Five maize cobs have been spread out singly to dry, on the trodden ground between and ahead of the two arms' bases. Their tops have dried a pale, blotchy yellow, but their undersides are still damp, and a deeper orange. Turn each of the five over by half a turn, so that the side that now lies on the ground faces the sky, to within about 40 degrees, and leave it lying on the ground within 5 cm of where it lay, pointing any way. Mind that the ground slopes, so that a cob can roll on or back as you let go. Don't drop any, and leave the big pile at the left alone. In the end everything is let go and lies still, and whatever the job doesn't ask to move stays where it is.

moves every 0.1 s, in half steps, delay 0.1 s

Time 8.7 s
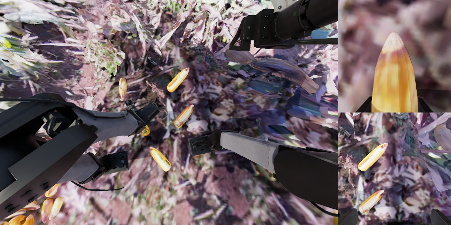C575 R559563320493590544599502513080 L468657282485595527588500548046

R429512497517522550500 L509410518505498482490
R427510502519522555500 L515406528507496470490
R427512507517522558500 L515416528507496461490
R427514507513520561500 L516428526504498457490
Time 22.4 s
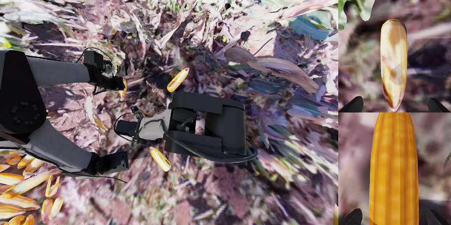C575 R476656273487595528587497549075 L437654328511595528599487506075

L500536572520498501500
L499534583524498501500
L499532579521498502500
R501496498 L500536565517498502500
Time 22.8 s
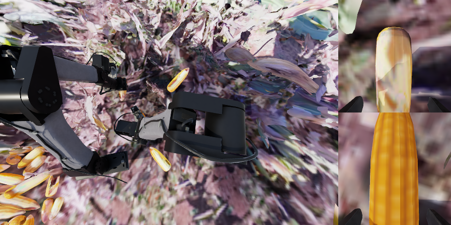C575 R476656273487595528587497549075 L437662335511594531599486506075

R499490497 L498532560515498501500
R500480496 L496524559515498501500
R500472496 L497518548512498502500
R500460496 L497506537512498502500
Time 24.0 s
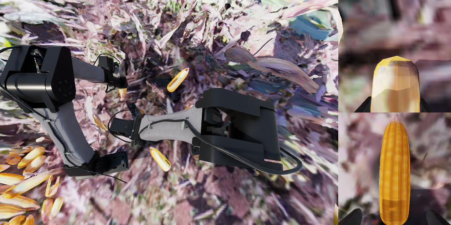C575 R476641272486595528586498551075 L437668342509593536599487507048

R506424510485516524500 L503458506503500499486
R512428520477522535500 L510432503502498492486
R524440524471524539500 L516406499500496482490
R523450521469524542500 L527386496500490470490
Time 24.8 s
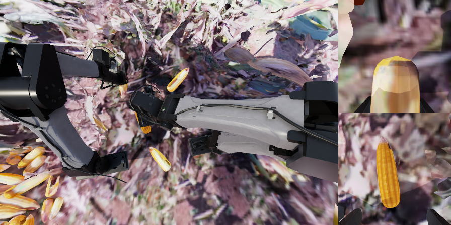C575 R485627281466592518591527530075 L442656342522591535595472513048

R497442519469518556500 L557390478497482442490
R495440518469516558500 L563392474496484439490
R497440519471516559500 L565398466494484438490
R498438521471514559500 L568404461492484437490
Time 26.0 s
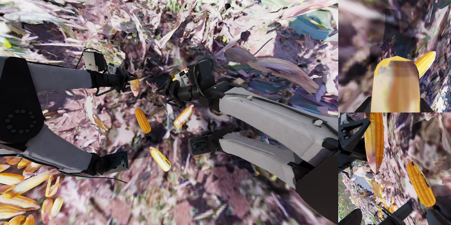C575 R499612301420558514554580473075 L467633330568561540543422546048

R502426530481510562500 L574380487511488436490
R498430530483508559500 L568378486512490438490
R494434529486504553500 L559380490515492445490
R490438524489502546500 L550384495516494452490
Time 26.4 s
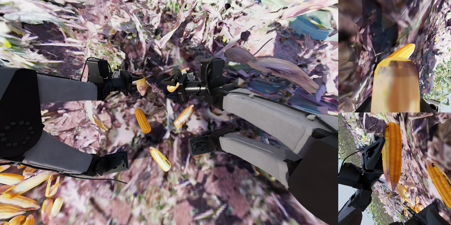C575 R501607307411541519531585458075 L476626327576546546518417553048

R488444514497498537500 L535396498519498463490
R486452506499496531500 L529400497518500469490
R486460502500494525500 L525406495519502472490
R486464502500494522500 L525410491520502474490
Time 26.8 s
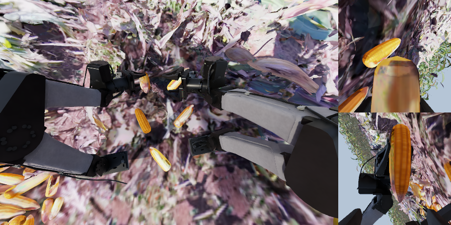C575 R500604311408532521519586454075 L480621328578536551504416554048

R486466502501494521500 L524416488519504476490
R485468499501494521500 L523418487518504478490
R486472497501494519500 L519420490519502481490
R487470495501494519500 L520422488519502481490
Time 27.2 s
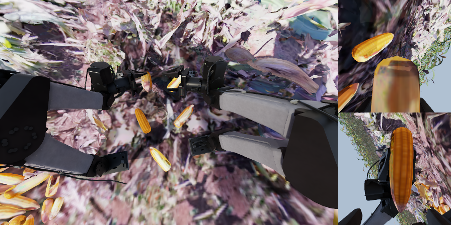C575 R500603313407528523514586451075 L483618327580530552496416554048

R488470494502494517500 L515426490519502485490
R489470492504492513500 L508430493520502488490
R489474490505490512500 L505434496521502491490
R490476488506490510500 L503438495522502493490
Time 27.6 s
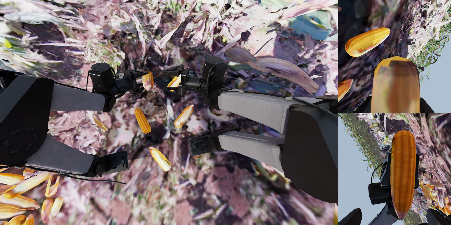C575 R500603313406526524510586450075 L484616326581527552493416554048

R490476488506490510500 L503442495521504495490
R489476487506490510500 L503444495521504495490
R491480486504490509500 L503448495518504496490
R493486487502492505500 L502460496515504497490
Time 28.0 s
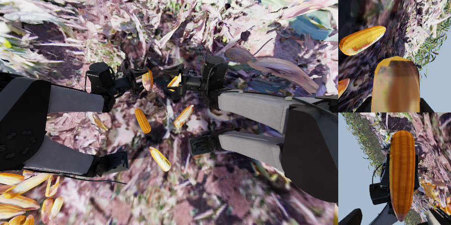C575 R499600313405522523509587452075 L484611326581522554491413549048

R497492492501494503500 L503478495508504497490
R497496496 L502496496
L500504496
L499504497
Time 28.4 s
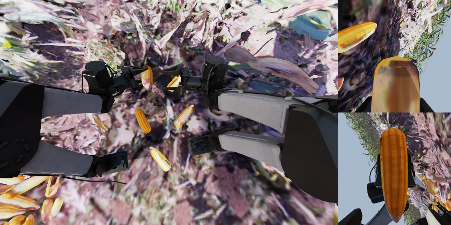C575 R498600312404521520509587452075 L485608326582519553491411545048

L498504499
L497504501
L497504501
L499504502
L500504500
L499504502
L499504502
L499504502
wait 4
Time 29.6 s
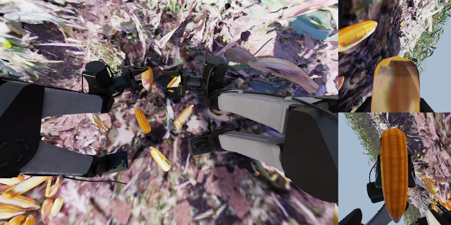C575 R498600312404521520509587452075 L485608326583519553491412546048

hold
hold
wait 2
R471506508503502499500
R443512513506502501500
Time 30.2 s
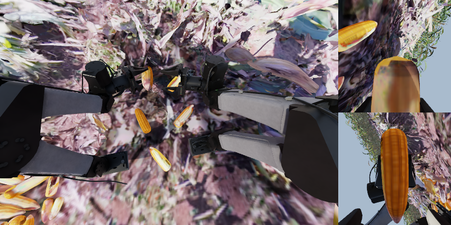C575 R498600312404521520509587452075 L485608326583519553491412546048

R448512518506504501500
R453510530505510503500
R454500537507512504500
R448498534506510505500
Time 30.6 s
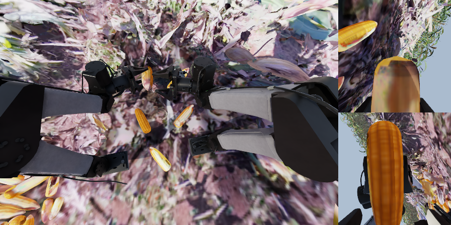C575 R488603312404522517512588453075 L485608326583519553491412546048

R455500530504510505500
R472500528504512505500
R483498525503512504500
R492498520503510504478
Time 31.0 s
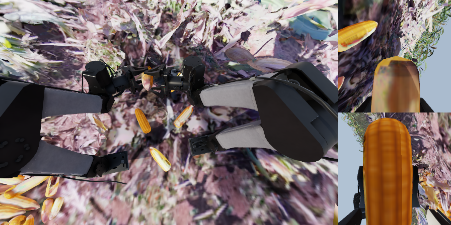C575 R481604313404522518512588455075 L485608326583519553491412546048

R495498518500508504478
R499498515500506504488
R500500513500506504500
R500498513501506503500
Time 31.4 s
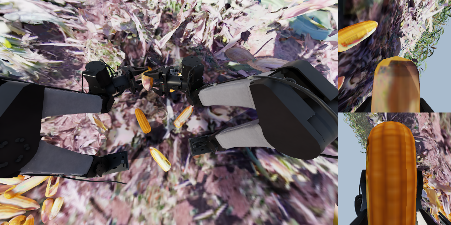C575 R481603314404521519511589455054 L485608325583519553491412546048

R501500512501506503500
R500500509501504503480
R501500507501504503480
R500498504500502500489
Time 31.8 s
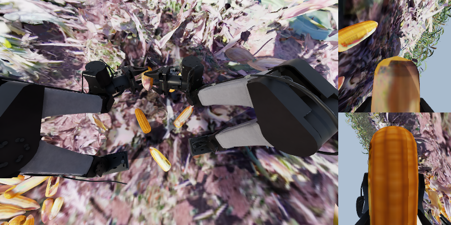C575 R481604315404521520510589455045 L485608326583519553491412546048

R503498504500502500489
R503498504500502500489
R503498504 L500500500500498500531
R501498503 L500500500500498500531
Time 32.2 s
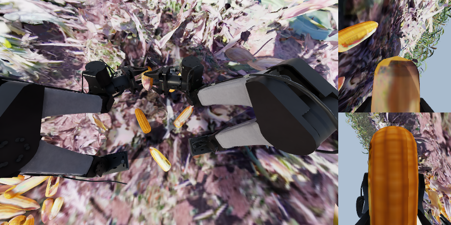C575 R481604315404521521509588454045 L485608326583519553491412546057

L500500500500498500521
R499496497
R500496496
R500496496
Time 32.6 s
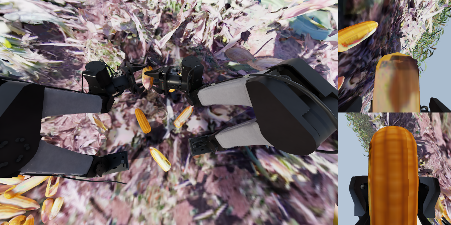C575 R481604316405521523509588454045 L485608326582519553491412546078

R500506500 L491498495
R498516504503494499490 L483496489
R481528510514486487490 L468496483
R465530515523478478490 L457494478
R451524520534470470490 L448492470500500500500
R448532513534466466490 L448492466500498500500
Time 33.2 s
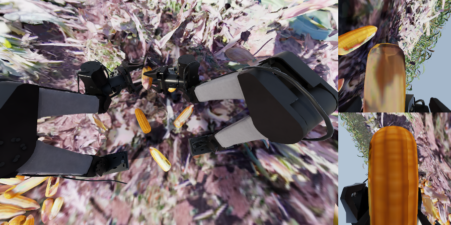C575 R479608320406527521516589458045 L480608326581519556489412546078

R449550503530464459490 L443496463499494502500
R454566498528464456490 L436500462497490501500
R458572498527466453490 L428500465497488501500
R461570502529468454490 L426502466497486501500
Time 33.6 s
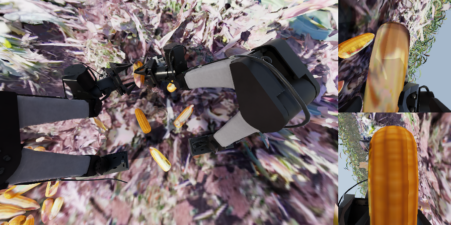C575 R469612323409540511536590477045 L469606324576518563485411544078

R463568501530468452490 L426502466497484501500
R465570502530468452490 L428504465496484503500
R465568502530468452490 L429504467495486502500
R468568501529468454490 L429506467496486500500
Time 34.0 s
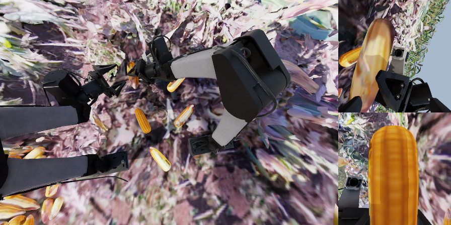C575 R460620327419558506558581499045 L452604323565517574479411539078

R470570500528468451490 L429510467494486499500
R472570501528468451490 L433514465492486498500
R474572502528468451490 L434512466494486499500
R478572502528468451490 L436510467494486499500
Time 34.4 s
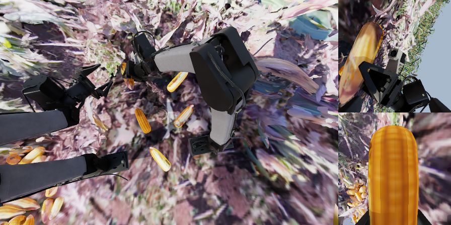C575 R454627329429571505570569518045 L439604322556517581474411537078

R482574500526468450490 L436512467494486499500
R484574501526468450490 L435510468493486496500
R487574500527468449490 L435510468495486497500
R489576499527468449490 L436508471495486497500
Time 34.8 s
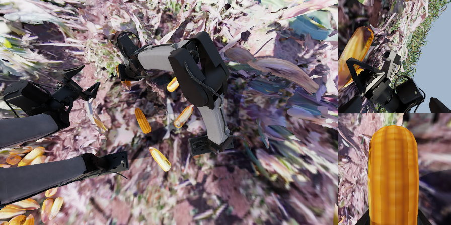C575 R446636332445583509578548540045 L423604319543518589469411533078

R494576499527468449490 L437504474496486498500
R498578499525468448490 L437504478496486498500
R503580499526470446490 L438500481496486498500
R507580499527470444490 L440500485496488498500
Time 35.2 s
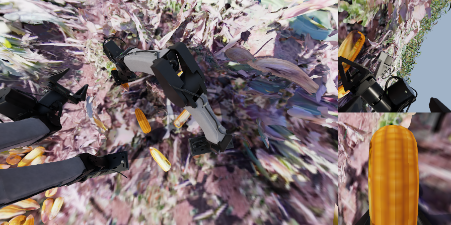C575 R440646334460590514578526557045 L410604317531518593465411529078

R513580496523474451490 L448504487497490496500
R519574494518478457490 L462508487496494495500
R525566495512484464490 L472512488496496495500
R526548498509490471490 L487512491496500495500
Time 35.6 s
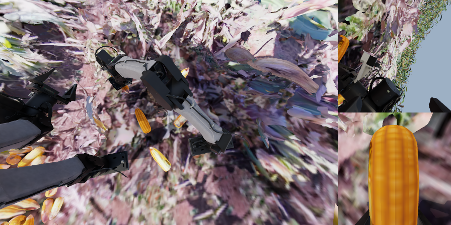C575 R438654334471594520574509566045 L402603315524518596464410525078

R524540497505494478490 L490512493494502495500
R522534493503496481490 L492512494495502493500
R515536492501496485490 L490512493494502495500
R515538490500496487490 L493516492495502493500
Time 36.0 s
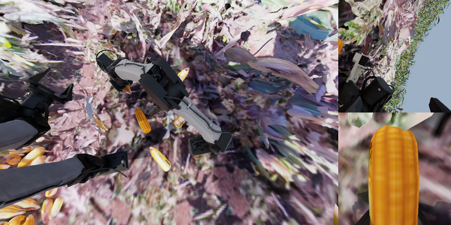C575 R439659335476594523573502568045 L399602315521517596463410524078

R515538490500496487490 L493516492495502493500
R512536490499496488490 L495516493495502493500
R511536492501496489490 L495512493496502495500
R508528493501498489490 L497510494496502495500
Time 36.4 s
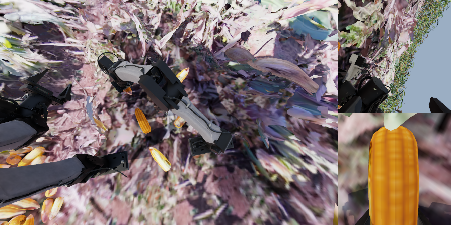C575 R439662335477595522573502568045 L397603315519518596462411524078

R507520495502498492490 L501510494496504495500
R507516495502498492490 L503512495496504495500
R507514495502498492490 L505512496496504495500
R507514495502498492490 L505512496496504495500
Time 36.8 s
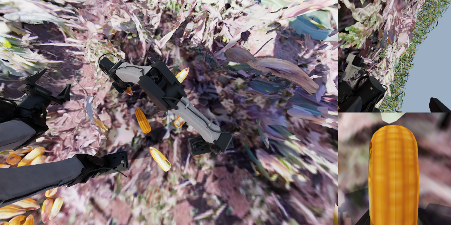C575 R440664335478595521573502568045 L396603315519518597462410524078

R507514495502498492490 L505512496497504494500
R507512495502498492490 L505512496496504495500
R508510493501498494490 L505510496497504496500
R507506495 L504506497
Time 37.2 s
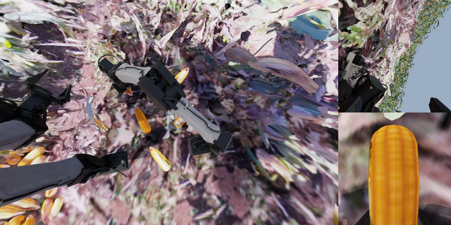C575 R440665334479595523572499569045 L397604314520519596461411525078

R508504497
R508504497
R508504497
R506504497
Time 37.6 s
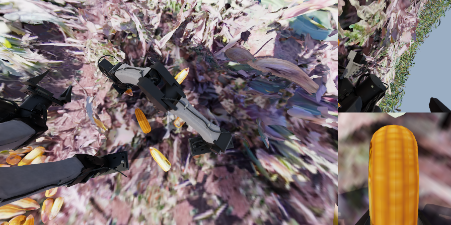C575 R440665334480595523572498569045 L397604314521519596461412526078

R506504497
R506504497
R505502498
R505502498
R504502497
R504502497
R503502499
hold
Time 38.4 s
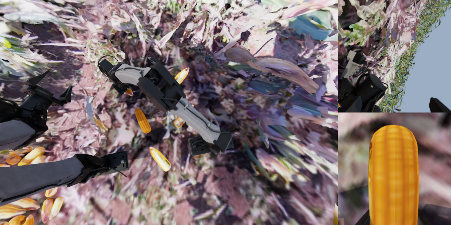C575 R440665334481595523572498569045 L397604314521519596461412526078

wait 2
R502504501
R502508501
R500512500
R499514502
R499518502
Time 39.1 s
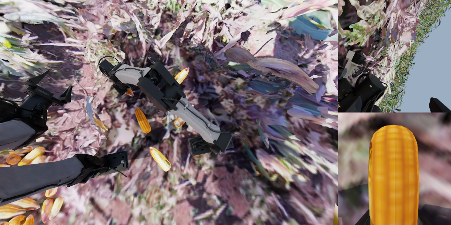C575 R441666334481596522572498569045 L397604314521519596461412526078

R499522502
R499526502
R499530502
R499536502
R499540502
R500544500
R503548499
R500500500500500500490
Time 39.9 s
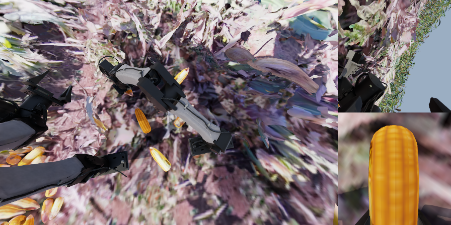C575 R440666334480595523572498569045 L397604314521519596461412526078

R500500500
hold
hold
R501502498500500500530
R501502498500500500530
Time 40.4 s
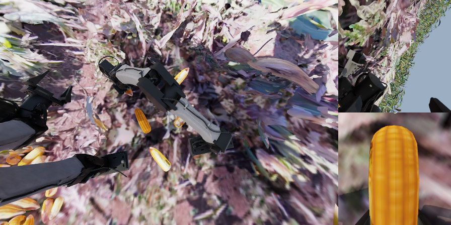C575 R439666334479595524572498569054 L397604314521519596461412526078

R501502498500500500520
hold
hold
hold
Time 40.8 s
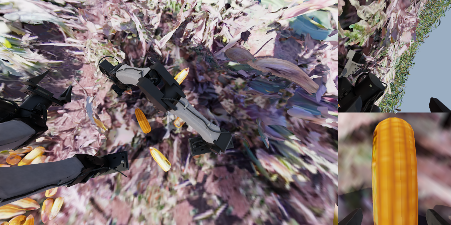C575 R439666334479595524572498569074 L397604314521519596461412526078

R505482494
R507462490
R514430478
R513390471503500506500
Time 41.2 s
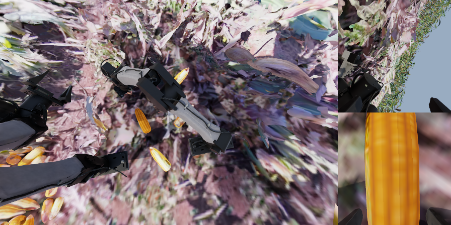C575 R444668331483596521572497570074 L397604314521519596461412526078

R522372450506500510500
R520364436509500514500
R520384431510500515500
R514406439510502516500
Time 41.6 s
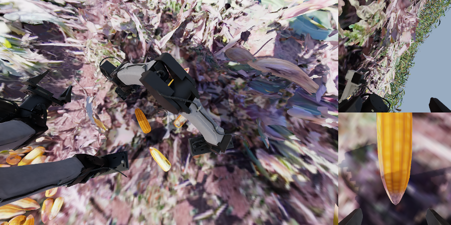C575 R452652320484597520570497571074 L397604314521519596461412526078

R514424447510502516500
R504446471508504515500
R506446467508504515500
R507444461510504516500
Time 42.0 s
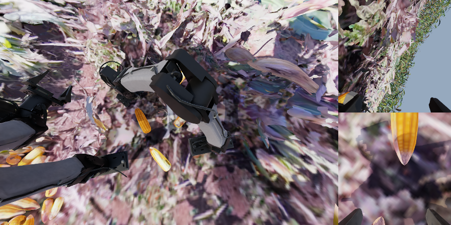C575 R457646311482596521569497572074 L397604314521519596461412526078

R521438443509504514500
R504442462508504515500
R502444465508504515500
R511450461508506515500
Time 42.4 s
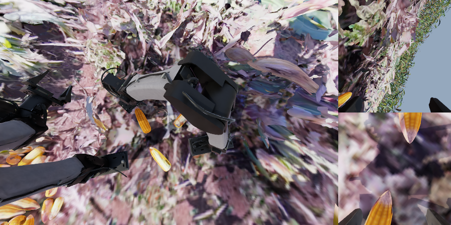C575 R462642303481596522569497573074 L397604314521519596461412526078

R528452442507504513500
R512456456506504514500
R508454459508504515500
R513458457508506515500
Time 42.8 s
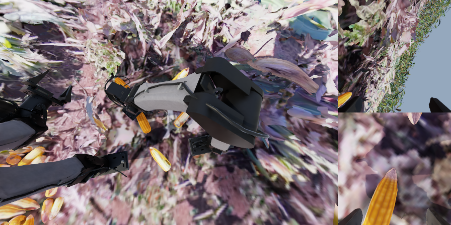C575 R468638294480595523568496573074 L397604314521519596461412526078

R529460441507504513500
R513462457504504513500
R511462458504506513500
R518466453504508513500
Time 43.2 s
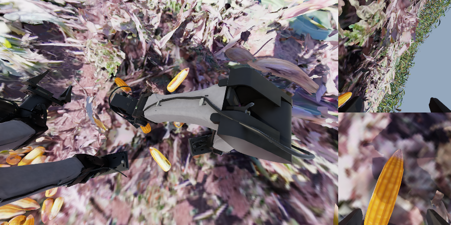C575 R473635284477594525567497574074 L397604314521519596461412526078

R533468436505506512500
R520470454505506512500
R520470458505508512500
R527474453503508511500
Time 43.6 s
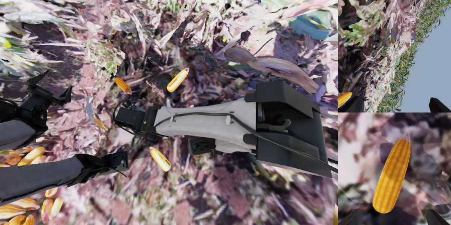C575 R478632275475593526567497574074 L397604314521519596461412526078

R541476435503506508500
R529478454503506508500
R532480456502508505500
R541486452503510504500
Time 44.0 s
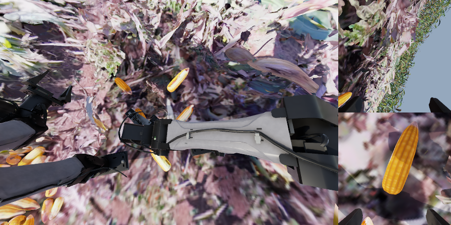C575 R482630266471592527566499575074 L397604314521519596461412526078

R553486433503508504500
R542486454503508504500
R542488459503510504500
R546490456504512502500
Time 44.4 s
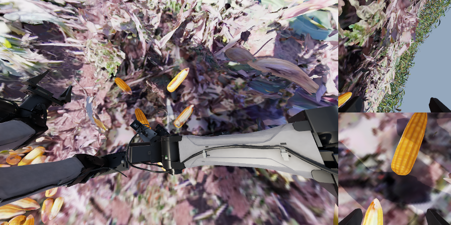C575 R488629256469591527565500576074 L397604314521519596461412526078

R557492439504508502500
R545492458504510502500
R546494463504512502500
R548496460504514502500
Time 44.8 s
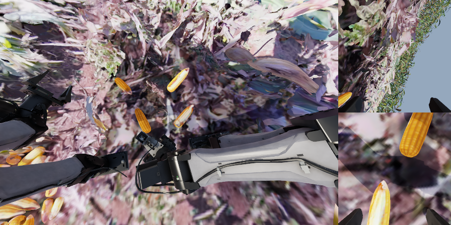C575 R493628246468591527563500577074 L397604314521519596461412526078

R558498445504510502500
R547496466504512502500
R545498474505514503500
R543500475505514503500
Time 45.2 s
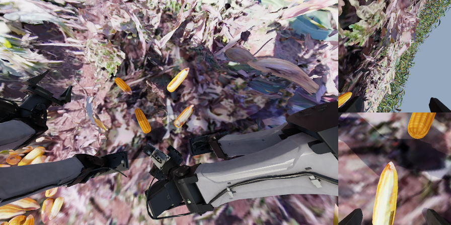C575 R499629235467591527564501577074 L397604314521519596461412526078

R544502469505510503500
R540504476506512501500
R532510490507512499500
R527514496508512497500
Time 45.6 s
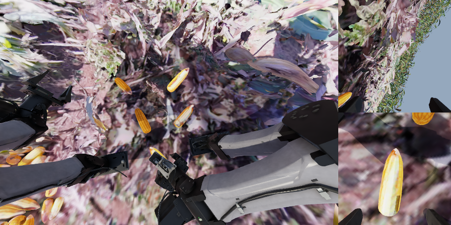C575 R504630228465590526563502577074 L397604314521519596461412526078

R521512499507510499500
R520510501507508499500
R517508502506508501500
R514508503509506500500
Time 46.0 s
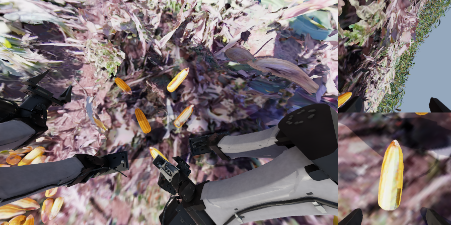C575 R506632225466590527565502576074 L397604314521519596461412526078

R514510503509506500500
R513510505507506499500
R508504506506506501500
R506500510506504501500
